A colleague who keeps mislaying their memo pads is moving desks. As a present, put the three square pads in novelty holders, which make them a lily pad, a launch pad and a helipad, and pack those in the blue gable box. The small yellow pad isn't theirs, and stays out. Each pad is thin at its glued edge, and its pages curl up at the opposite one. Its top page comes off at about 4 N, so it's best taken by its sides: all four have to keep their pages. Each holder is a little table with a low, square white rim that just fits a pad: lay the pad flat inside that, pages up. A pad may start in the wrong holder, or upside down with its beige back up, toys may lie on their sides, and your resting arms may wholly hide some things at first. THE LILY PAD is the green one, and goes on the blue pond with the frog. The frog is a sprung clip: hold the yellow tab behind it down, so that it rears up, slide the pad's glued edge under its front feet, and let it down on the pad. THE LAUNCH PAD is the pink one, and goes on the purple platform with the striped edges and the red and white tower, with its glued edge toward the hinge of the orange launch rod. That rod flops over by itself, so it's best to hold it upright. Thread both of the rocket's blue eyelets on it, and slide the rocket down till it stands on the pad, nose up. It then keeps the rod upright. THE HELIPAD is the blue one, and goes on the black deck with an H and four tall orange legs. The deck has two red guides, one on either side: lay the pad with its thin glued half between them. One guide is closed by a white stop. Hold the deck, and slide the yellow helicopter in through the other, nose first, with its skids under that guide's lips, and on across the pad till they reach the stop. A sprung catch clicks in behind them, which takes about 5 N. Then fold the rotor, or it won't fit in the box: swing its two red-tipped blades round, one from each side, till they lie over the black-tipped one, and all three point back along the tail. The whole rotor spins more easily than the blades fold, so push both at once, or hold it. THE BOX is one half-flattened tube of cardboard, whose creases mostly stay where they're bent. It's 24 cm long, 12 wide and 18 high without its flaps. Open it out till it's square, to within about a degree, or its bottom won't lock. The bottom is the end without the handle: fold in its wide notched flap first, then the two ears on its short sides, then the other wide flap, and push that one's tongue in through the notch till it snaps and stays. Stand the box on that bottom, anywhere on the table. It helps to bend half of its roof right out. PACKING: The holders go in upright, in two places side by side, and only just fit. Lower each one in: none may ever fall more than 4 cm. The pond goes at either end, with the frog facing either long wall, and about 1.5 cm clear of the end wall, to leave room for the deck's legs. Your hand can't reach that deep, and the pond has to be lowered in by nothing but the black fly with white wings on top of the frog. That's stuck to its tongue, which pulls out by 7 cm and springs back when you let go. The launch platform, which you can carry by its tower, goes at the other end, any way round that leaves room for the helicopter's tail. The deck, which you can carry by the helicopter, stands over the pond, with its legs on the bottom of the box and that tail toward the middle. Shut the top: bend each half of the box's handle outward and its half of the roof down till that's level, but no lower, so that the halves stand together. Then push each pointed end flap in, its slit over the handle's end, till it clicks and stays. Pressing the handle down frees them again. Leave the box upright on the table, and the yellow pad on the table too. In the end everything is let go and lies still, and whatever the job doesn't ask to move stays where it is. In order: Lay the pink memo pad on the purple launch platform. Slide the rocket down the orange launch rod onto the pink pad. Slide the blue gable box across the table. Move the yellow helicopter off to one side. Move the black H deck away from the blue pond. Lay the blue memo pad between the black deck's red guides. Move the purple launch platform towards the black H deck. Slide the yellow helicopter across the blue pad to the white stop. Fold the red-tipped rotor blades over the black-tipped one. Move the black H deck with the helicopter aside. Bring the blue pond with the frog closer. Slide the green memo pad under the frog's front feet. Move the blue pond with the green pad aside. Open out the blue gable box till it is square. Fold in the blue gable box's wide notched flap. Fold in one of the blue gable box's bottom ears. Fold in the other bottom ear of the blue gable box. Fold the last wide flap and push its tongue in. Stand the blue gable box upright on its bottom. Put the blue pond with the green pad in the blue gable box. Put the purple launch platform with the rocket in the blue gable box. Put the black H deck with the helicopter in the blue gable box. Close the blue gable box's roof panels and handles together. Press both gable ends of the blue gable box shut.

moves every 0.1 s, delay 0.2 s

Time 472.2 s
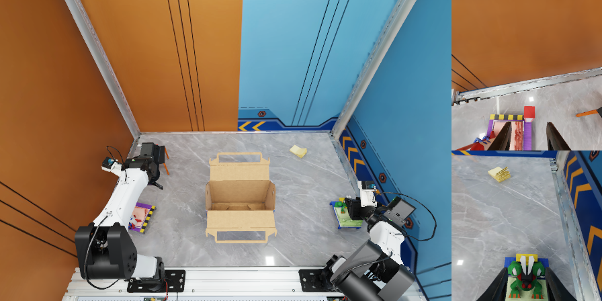C549 R622691351499557582600498502043 L399667356421559519524501597038

R501511496497503502500
R501511496497503502500
R501511496497503502500
R500511496497503502500
R500510496497503502500
R501507497498502501500
R501506498
R501506498
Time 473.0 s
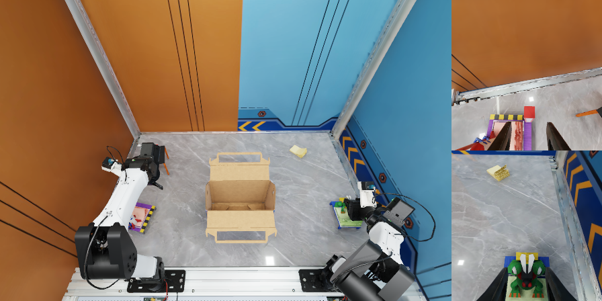C549 R622692351500558582600499501043 L399667356421559519524501597038

R501506497
R501507497
R500507497
R500507497
R500507497
R501506498
R501506498
R501505498
R501505498
R501505498
R501505498
R501505498
R501505498
R501504498
R500503499
R500501499
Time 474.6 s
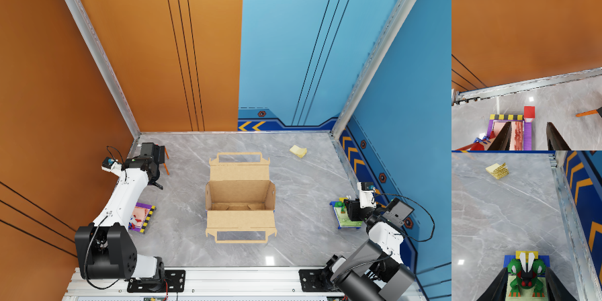C549 R622694351500559581600499501043 L399667356421559519524501597038

hold
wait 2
R500500500500500500491
R500500500500500500491
R500500500500500500482
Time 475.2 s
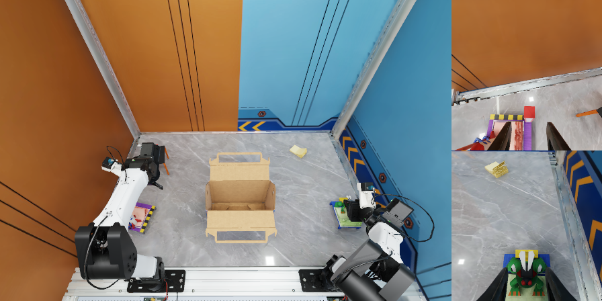C549 R622694350500559581600499500041 L399667356421559519524501597038

R500500500500500500482
R500500500500501500482
R500500500500500500486
R500500500500500500489
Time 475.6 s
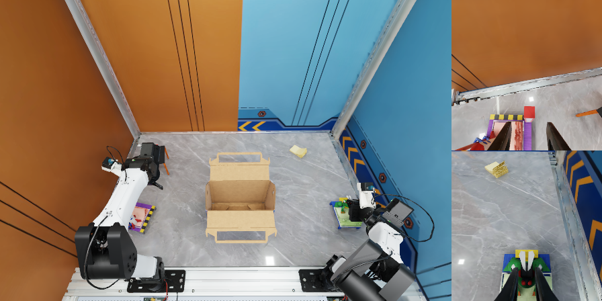C549 R622694350500559581600499500017 L399667356421559519524501597038

R500499500500500500490
R500499500500500500495
R500499500500500500495
R500499500500500500495
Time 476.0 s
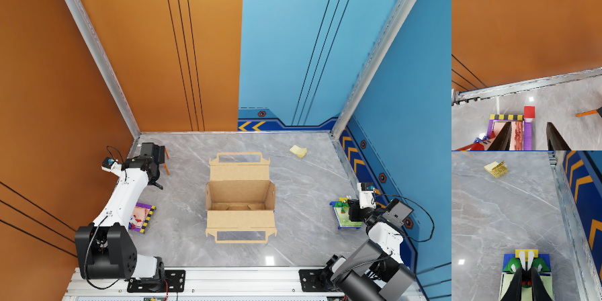C549 R622694350500559581600500500012 L399667356421559519524501597038

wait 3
R500486502
R500472504
R500458505
R499451506
